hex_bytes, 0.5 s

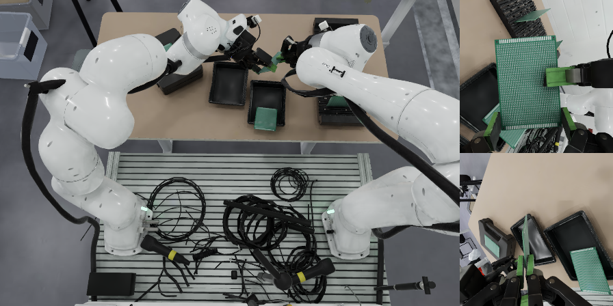R 170 935 685, -49 77 41, 58 64 -51, 3. L 124 966 655, 76 61 -22, 49 -77 -42, 80. Camera 1148, 0 94 35, 100 1 0

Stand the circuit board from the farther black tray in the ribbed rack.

803806804800800800FFF8107F97A28307FE7E5000
